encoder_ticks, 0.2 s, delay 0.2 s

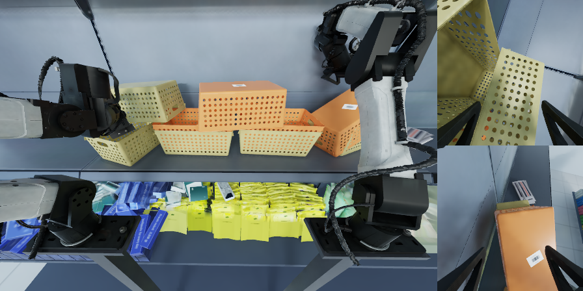R joints -8 133 146 -90 45 61, 447 -493 238, 6 -72 -69, -97 -21 14, 94. L joints -13 44 18 7 -38 -115, 288 350 183, 86 43 -25, 11 32 94, 94. Camera -156 2 351, 83 2 -56, 1 -100 -1
1954,3561,3713,1022,2559,2739,94,1902,2545,2257,2125,1618,735,94

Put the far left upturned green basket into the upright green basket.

1954,3572,3723,982,2587,2750,94,1896,2544,2252,2146,1599,723,94
